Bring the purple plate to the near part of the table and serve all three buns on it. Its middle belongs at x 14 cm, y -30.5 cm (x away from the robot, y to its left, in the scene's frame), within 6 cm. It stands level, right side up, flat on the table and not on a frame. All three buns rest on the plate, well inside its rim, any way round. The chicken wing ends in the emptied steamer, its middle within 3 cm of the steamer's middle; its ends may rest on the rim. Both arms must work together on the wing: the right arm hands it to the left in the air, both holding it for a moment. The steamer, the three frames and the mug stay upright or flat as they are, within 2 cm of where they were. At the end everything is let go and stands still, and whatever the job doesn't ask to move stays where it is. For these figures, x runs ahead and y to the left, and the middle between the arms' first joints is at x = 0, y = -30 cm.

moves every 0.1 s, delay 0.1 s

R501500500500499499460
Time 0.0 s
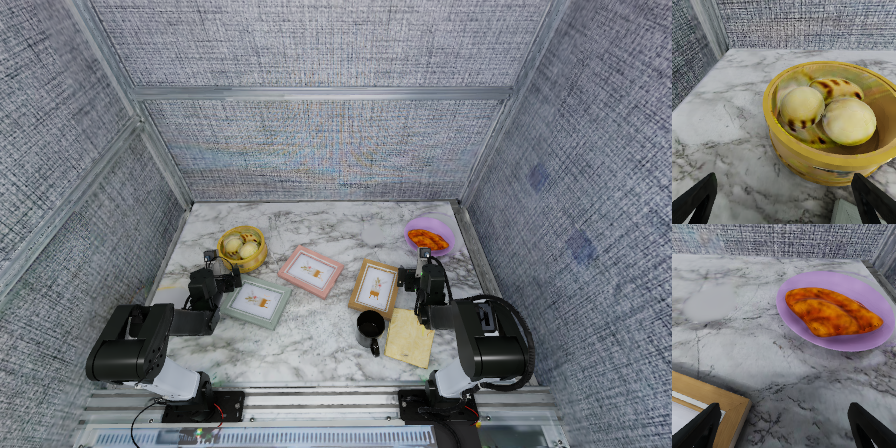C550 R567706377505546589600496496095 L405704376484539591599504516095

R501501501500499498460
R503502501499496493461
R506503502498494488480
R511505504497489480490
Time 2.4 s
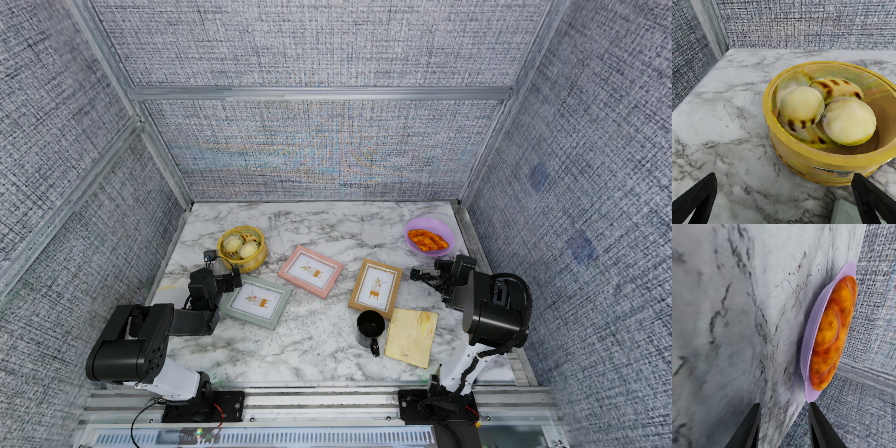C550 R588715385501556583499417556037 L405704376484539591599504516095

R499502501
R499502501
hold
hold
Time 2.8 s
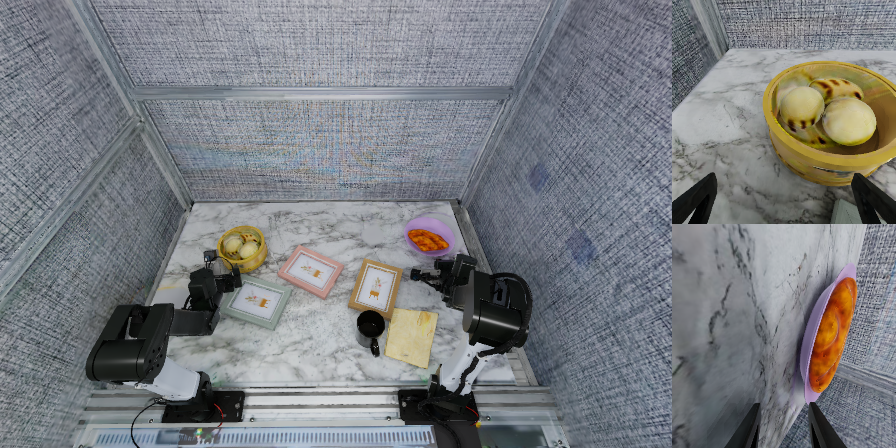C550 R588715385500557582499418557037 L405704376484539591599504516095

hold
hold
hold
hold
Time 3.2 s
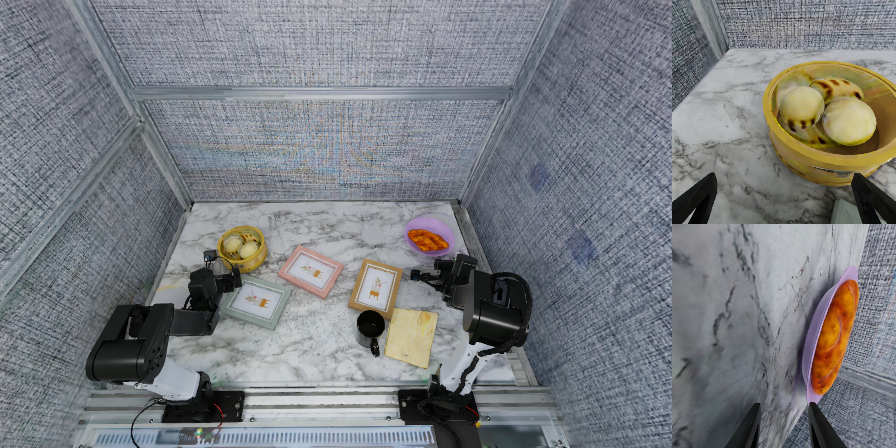C550 R588716385499557582499418557037 L405704376484539591599504516095

hold
R501500507
R502501513
R502502519
R500502519
R499503517
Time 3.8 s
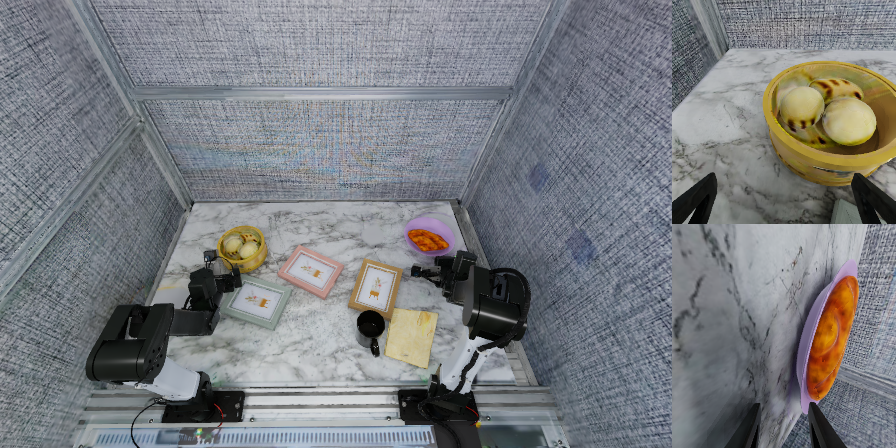C550 R589716389499557582499418557037 L405704376484539591599504516095

R498503515
R497503513
R498502512
R499503510499503500494
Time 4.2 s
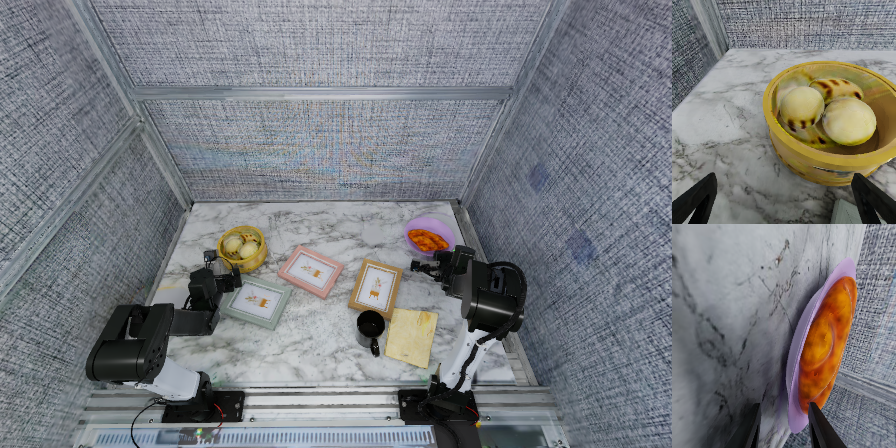C550 R589717395498556583498417556037 L405704376484539591599504516095

R499504508499503500494
R499506505499503500490
R500506504499503500493
R500504503499503500494
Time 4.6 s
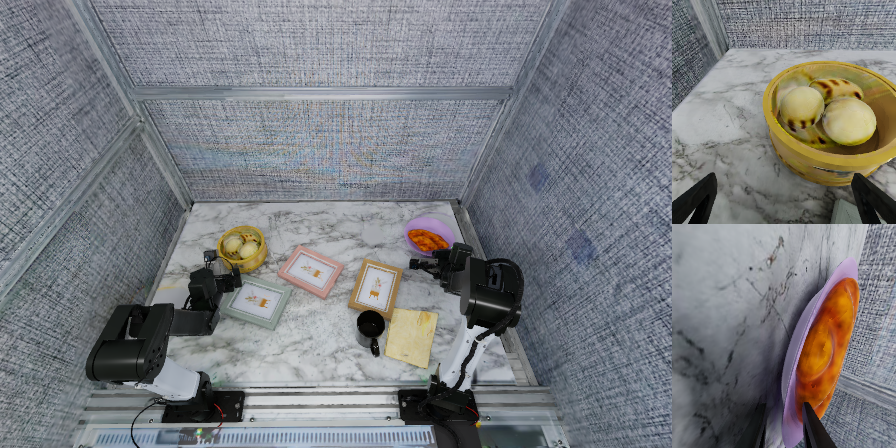C550 R589717397498557582497418557028 L405704376484539591599504516095

R500502504
R499500503500502501477
R499501502500502501478
R499502501500502501493
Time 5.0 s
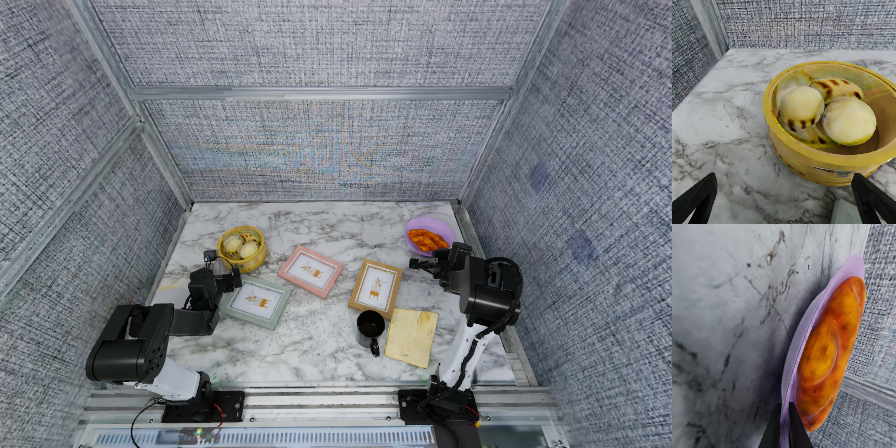C550 R589718398499557582497418557007 L405704376484539591599504516095

R498503499499502501495
R499503499499502500495
R499503499499501500495
R500496498
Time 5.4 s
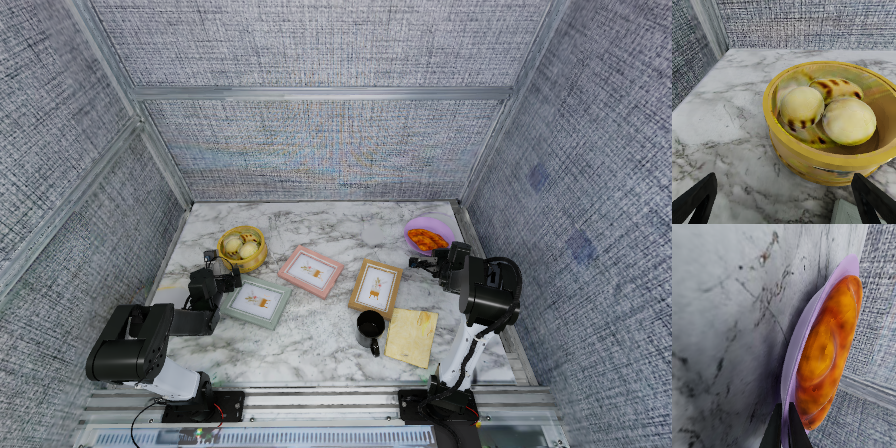C550 R589718398500557582498418557006 L405704376484539591599504516095

R500489498
R500478497
R499466496
R499450493
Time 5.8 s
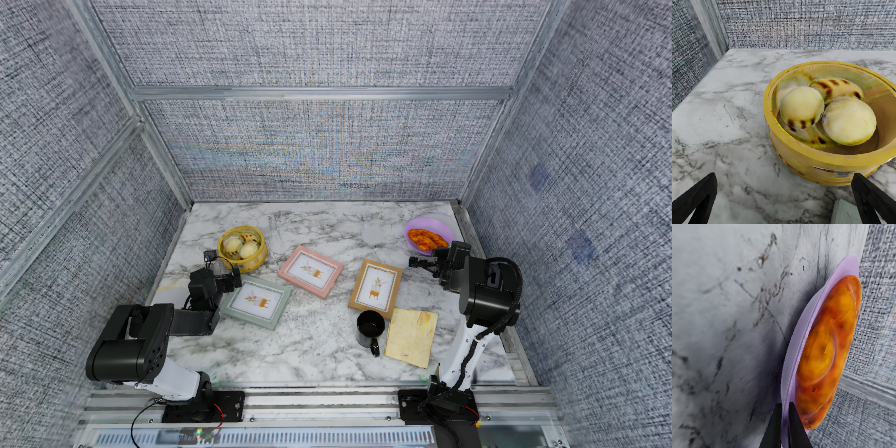C550 R589717398500558581499419558006 L405704376484539591599504516095

R499435494
R499423496505500499495
R499420496506500499495
R499432494505500499495
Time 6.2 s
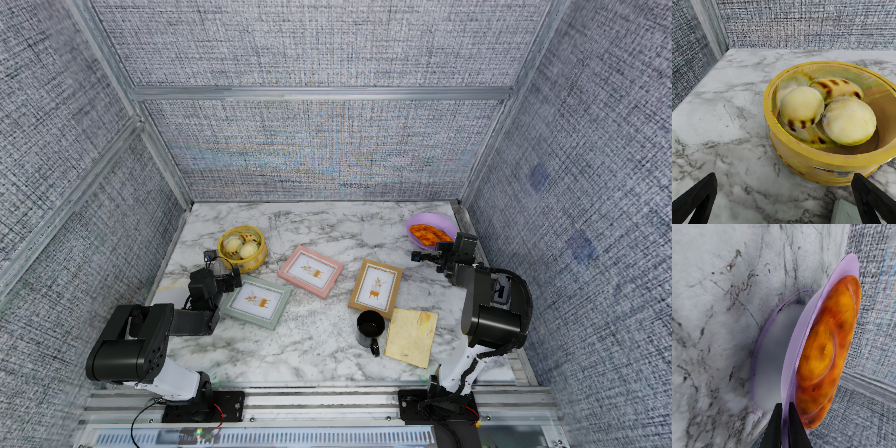C550 R588706395500561580500420561006 L405704376484539591599504516095

R499446493503499499495
R499462494
R499471496
R500474499504499499495
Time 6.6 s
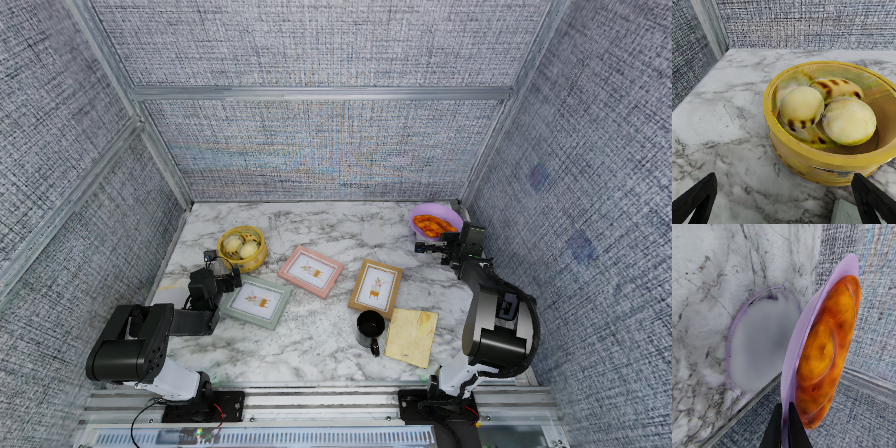C550 R588691393500560580500420560006 L405704376484539591599504516095

R501473501506499499495
R502470504507499498495
R502468505509499498495
R501468506509499498495
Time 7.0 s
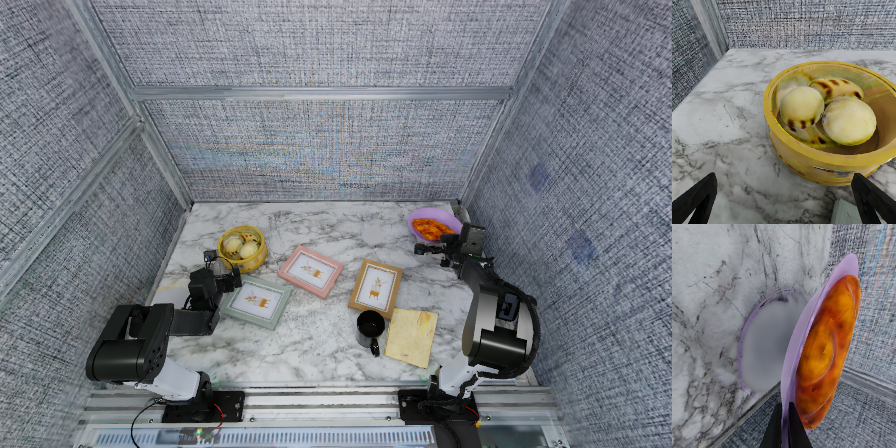C550 R587693392499563577501423563006 L405704376484539591599504516095

R502468506509499497495
R501471506509499498495
R501480505506499498495
R499492503503499499495
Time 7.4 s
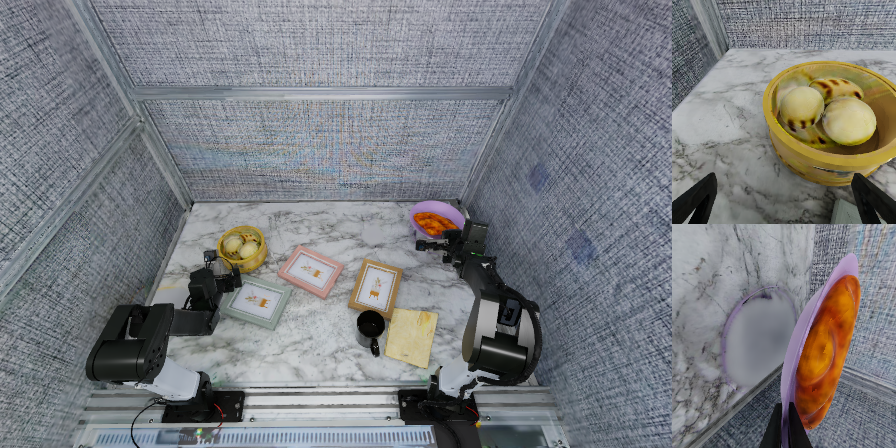C550 R588686393500559581500419559006 L405704376484539591599504516095

R499499502
hold
hold
hold
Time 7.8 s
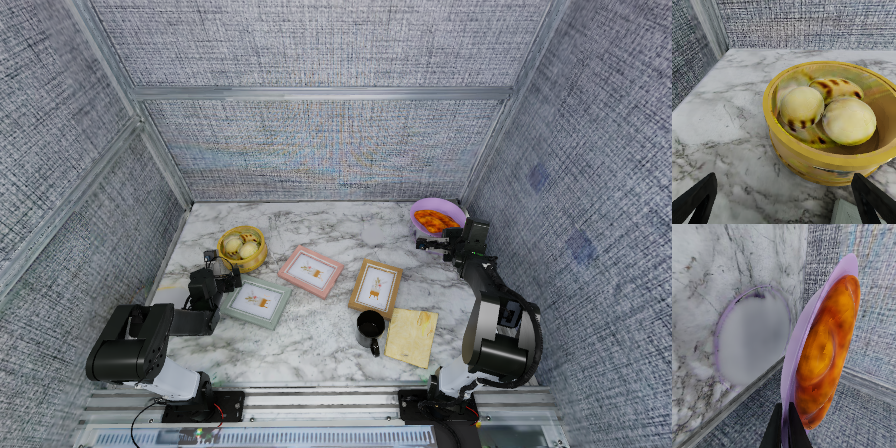C550 R588685393500558582499418558006 L405704376484539591599504516095

hold
R500502500
R500502500
R500503500
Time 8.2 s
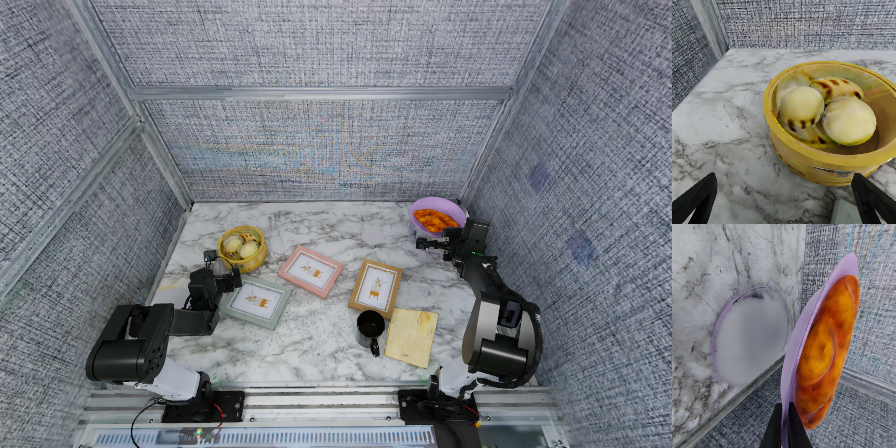C550 R588684393500557582499418557006 L405704376484539591599504516095

R500503500
R500503500
R500503500
R500503500
R501503500
R501503500
R500503500
R500502500
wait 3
R498500497
R496500495500499500495
R488500488500497500495
R481499480500496500495
